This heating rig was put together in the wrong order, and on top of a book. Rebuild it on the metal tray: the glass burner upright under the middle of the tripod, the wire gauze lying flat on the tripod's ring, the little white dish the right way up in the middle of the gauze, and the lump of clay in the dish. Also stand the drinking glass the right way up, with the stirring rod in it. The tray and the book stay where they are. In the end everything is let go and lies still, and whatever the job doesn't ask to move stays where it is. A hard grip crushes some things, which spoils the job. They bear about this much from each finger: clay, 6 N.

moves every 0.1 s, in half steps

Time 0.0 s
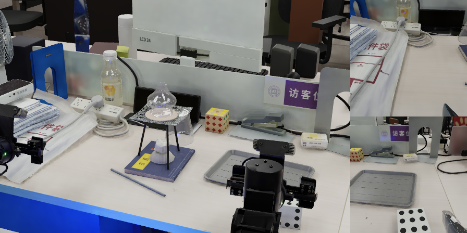C523 R553636502534509593594499466089 L413643558531519593595500468088

R486494516500496500500
R473488535498492500500
R465474548500490500500
R462460555504490499500
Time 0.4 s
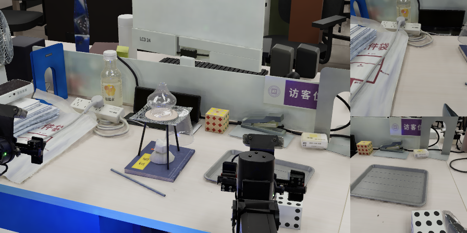C523 R546636509527515595596498473089 L413643558531519593595500468088

R460458555506490501500
R460460555506488501500
R460462557506488501500
R456464559504488501500
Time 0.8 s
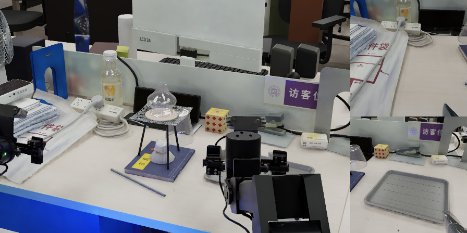C523 R538632519518516597598497482089 L413643558531519593595500468088

R473470539504492501500
R473472539504492503500
R463474549502488502500
R452468558502486502500
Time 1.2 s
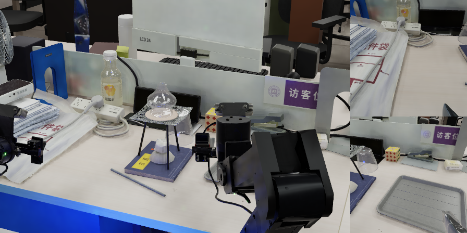C523 R531628528512518598599497489089 L413643558531519593595500468088

R467474538504490503500
R466476540502490502500
R461476549500488502500
R452470558500484502500
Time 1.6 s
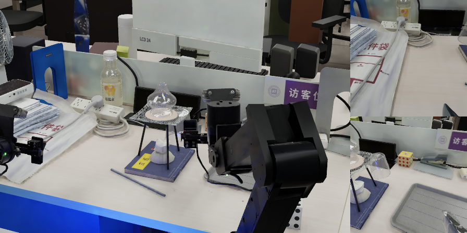C523 R524625537504519598600498496089 L413643558531519593595500468088

R467480538500490502500
R465482538500490500500
R459480547498488500500
R452476556498484502500
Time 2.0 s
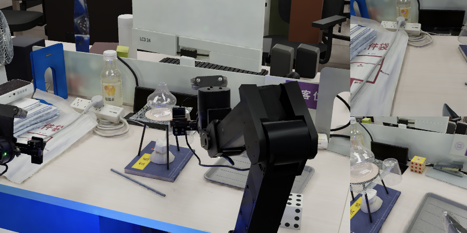C523 R517621546497520598600498503089 L413643558531519593595500468088

R467484536498488502500
R465486536498488500500
R457480547498486500500
R450476556498484500500
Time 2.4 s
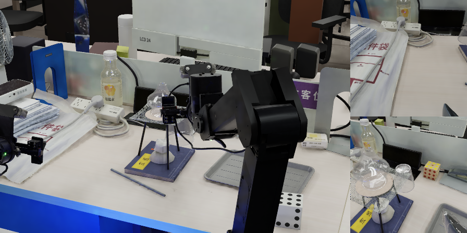C523 R511619554490521597599499510089 L413643558531519593595500468088

R465484536498488500500
R469488532498490500500
R467486536498490500500
R465484534498488500500
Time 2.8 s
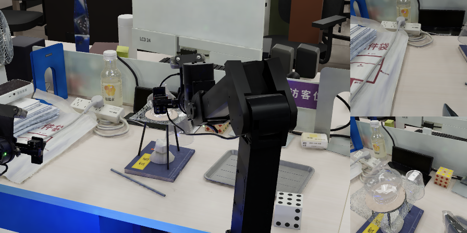C523 R504616562483523596598500518089 L413643558531519593595500468088

R472486526500490500500
R477488521500492500500
R484492514
R486492510
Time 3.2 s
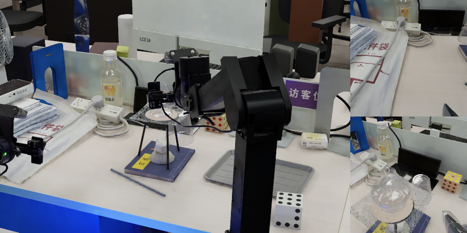C523 R501615566479524595598500521089 L413643558531519593595500468088

R486492512500496500500
R486490512
R486490512500494500500
R486490510
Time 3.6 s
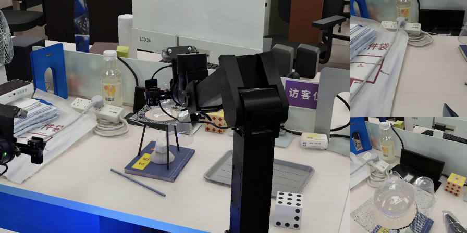C523 R499614568477525594597500523089 L413643558531519593595500468088

R486492510
R491494507
R494494503
R496494501
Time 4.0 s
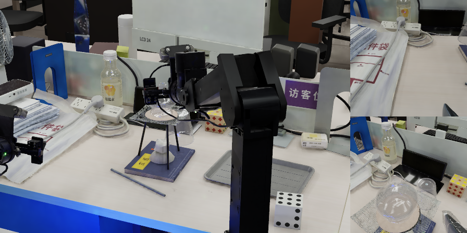C523 R498614570476525594597500524089 L413643558531519593595500468088

R498492502
R498494502
R498494500
R498496500
R498496500
R498496500
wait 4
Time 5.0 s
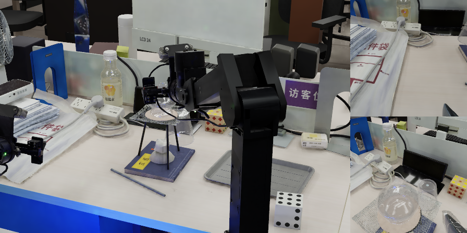C523 R497614570476525594597500525089 L413643558531519593595500468088

R496502512500498500474
R491506523500498500474
R485518538500498500485
R483522548
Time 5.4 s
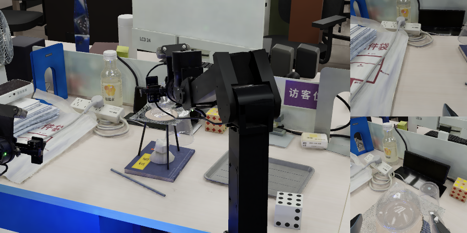C523 R495615575476525594597500525063 L413643558531519593595500468088

R487512533
R490508529
R489504533
R487510533
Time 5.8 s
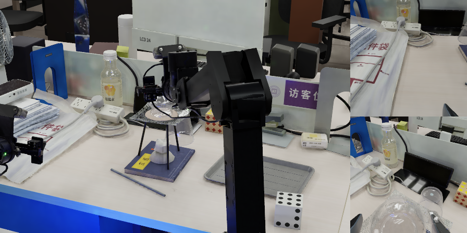C523 R493617582475524594597500525063 L413643558531519593595500468088

R491510523
R494508517
R494506515
R494506515
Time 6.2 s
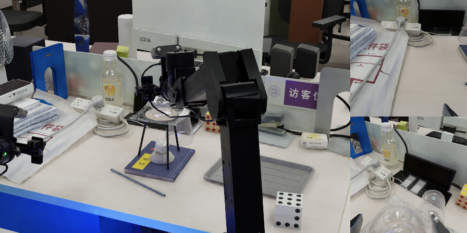C523 R492618585475524594597500525063 L413643558531519593595500468088

R494506515
R496508514
R497506510
R497506510
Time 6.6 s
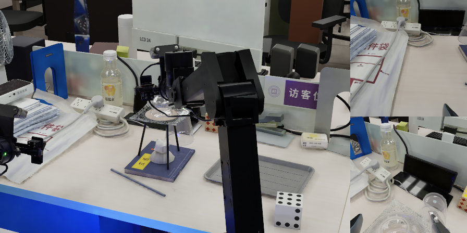C523 R491619588475524594597500525063 L413643558531519593595500468088

R497506506
R500508502
R500508500
R500506500
R500506500
R500506500
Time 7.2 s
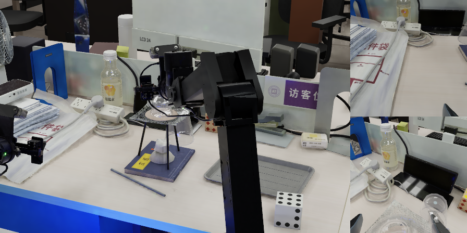C523 R491619588475524594597500525063 L413643558531519593595500468088

R500504500
hold
hold
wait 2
R500498500500500500494
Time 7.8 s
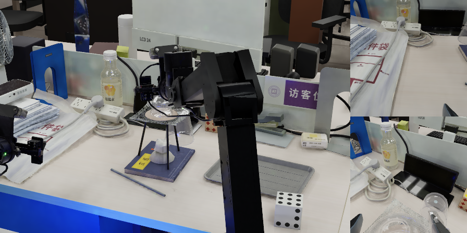C523 R491620588475524594597500526061 L413643558531519593595500468088

R500494500500500500494
R500494500500500500488
R500498500500500500488
R500498498500500500488
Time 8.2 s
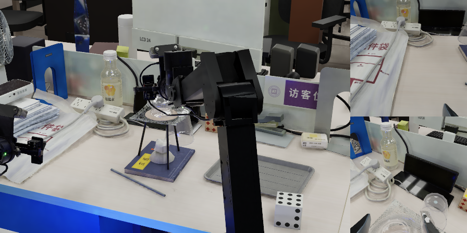C523 R491619588475525594597500526046 L413643558531519593595500468088

R500498498500500500488
R500498498500500500488
R500498500500500500488
R502486498500500500488
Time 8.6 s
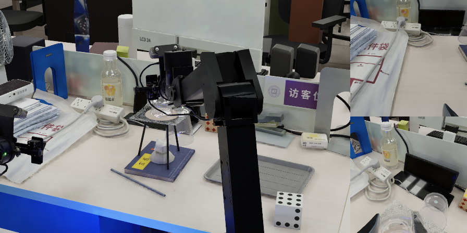C523 R491619588475525594597500526031 L413643558531519593595500468088

R506476499500500500488
R527466496502502500494
R545456494504504501494
R564456491506506501494
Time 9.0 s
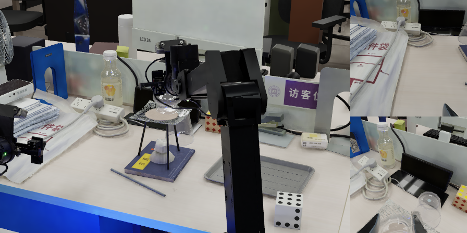C523 R496616587476526593597500525031 L413643558531519593595500468088

R572468490504508501504
R570478489504508501500
R568482487504506501500
R568482487504506501500
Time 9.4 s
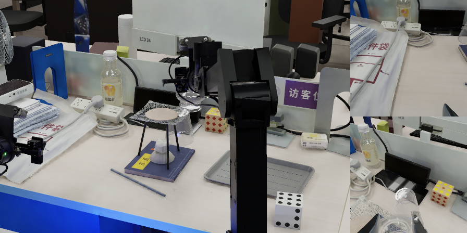C523 R511614585482527595598500519031 L413643558531519593595500468088

R570482487506508501500
R569496485506508501500
R565506485506508501500
R556506486506508499500
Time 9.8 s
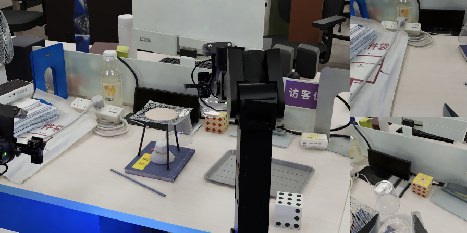C523 R525617582488528595599501512031 L413643558531519593595500468088

R551512485508510499500
R549522482508510499500
R551530483508510499500
R551530483508512499500
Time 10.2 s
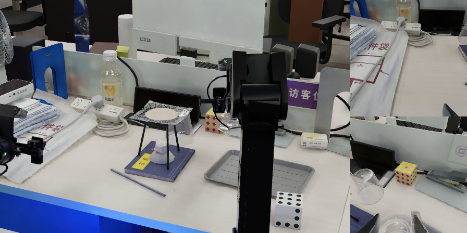C523 R535626578495529596600500505031 L413643558531519593595500468088

R549526482510512499500
R551528483510512499500
R533510492510508499500
R531516492508508499500
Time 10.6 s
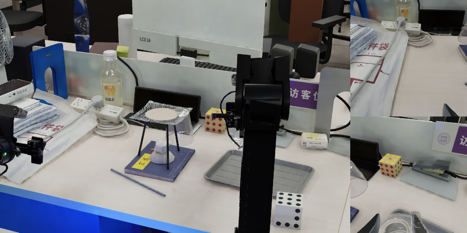C523 R543633575501527596600500499031 L413643558531519593595500468088

R538526489508510499500
R551542483504512501500
R546542486506510501500
R536532491508508499500
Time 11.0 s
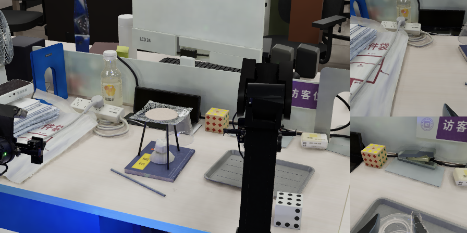C523 R552643571508528596600500492031 L413643558531519593595500468088

R523526495508506499500
R519516496508506499500
R514512498506504499500
R510510499506502501500
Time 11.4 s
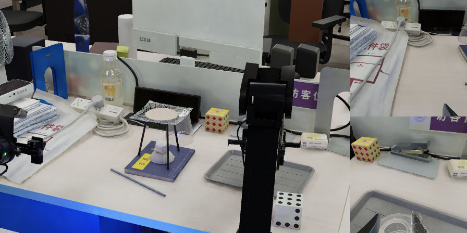C523 R555649570510527596599500489031 L413643558531519593595500468088

R506508501506502501500
R504506501
R502504502
R504502503
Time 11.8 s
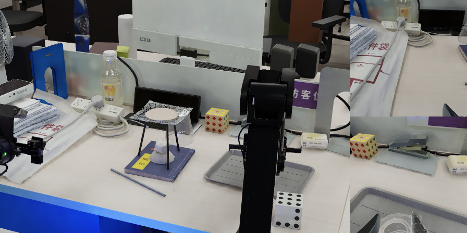C523 R555652570511527596599500489031 L413643558531519593595500468088

R502504500
R502504500
hold
R500492502
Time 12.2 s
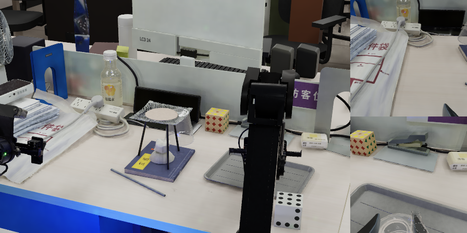C523 R556654569511527596599500489031 L413643558531519593595500468088

R500490502
R500490502
R502490502
R502490502
R500494502
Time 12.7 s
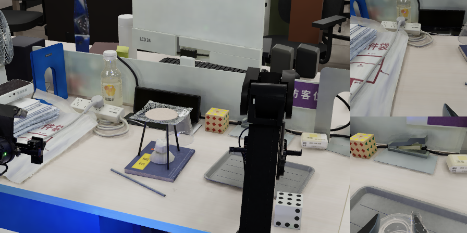C523 R556653570511525596599500488031 L413643558531519593595500468088

hold
hold
hold
hold
